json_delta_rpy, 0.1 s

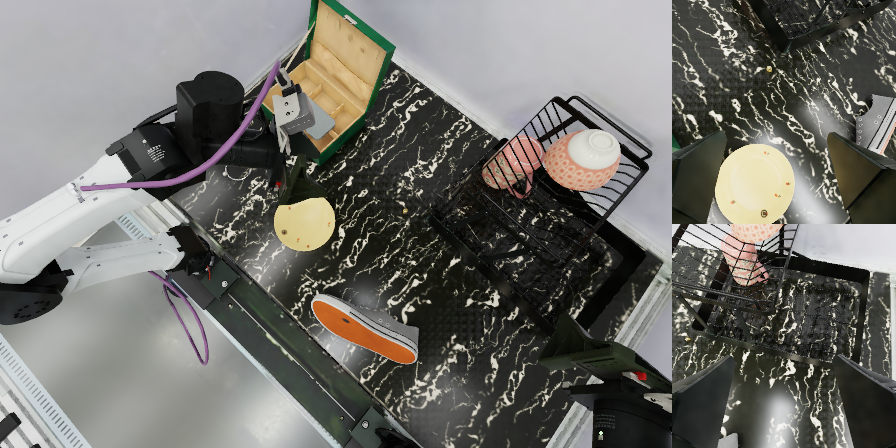R 335 -284 347, 92 19 -34, 20 -98 -2, 84. L 290 167 260, 67 -62 -41, -58 -78 24, 84. Camera 149 -5 763, 18 16 -97, 67 -74 0

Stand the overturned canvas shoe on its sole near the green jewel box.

{"left": {"position": {"x": -10.9, "y": -17.0, "z": -18.9}, "rotation": {"roll": 0.2, "pitch": 3.9, "yaw": -5.0}}}
